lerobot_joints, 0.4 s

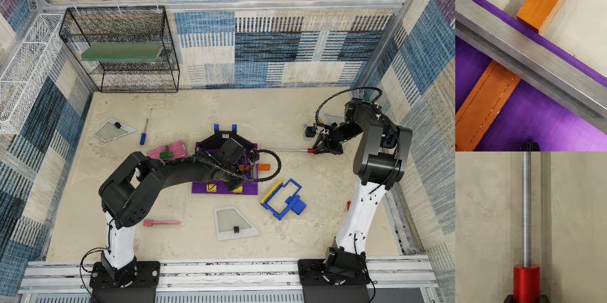R joints -15 130 98 -63 -30 -104, 415 -328 27, 2 50 -87, 100 -5 0, 16. L joints -46 116 71 -17 5 13, 309 -41 22, 24 -41 -88, -86 -50 0, 0. Camera -102 -11 898, 51 1 -86, -1 -100 -2
{"right_j1.pos": -14.8, "right_j2.pos": 130.4, "right_j3.pos": 98.1, "right_j4.pos": -63.4, "right_j5.pos": -29.6, "right_j6.pos": -103.8, "right_grip.pos": 17, "left_j1.pos": -46.2, "left_j2.pos": 115.7, "left_j3.pos": 70.6, "left_j4.pos": -16.6, "left_j5.pos": 5.5, "left_j6.pos": 12.5, "left_grip.pos": 0}

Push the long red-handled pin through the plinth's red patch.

{"right_j1.pos": -13.2, "right_j2.pos": 129.9, "right_j3.pos": 96.8, "right_j4.pos": -61.7, "right_j5.pos": -29.8, "right_j6.pos": -102.0, "right_grip.pos": 0, "left_j1.pos": -46.2, "left_j2.pos": 116.4, "left_j3.pos": 70.4, "left_j4.pos": -18.1, "left_j5.pos": 5.3, "left_j6.pos": 12.5, "left_grip.pos": 0}
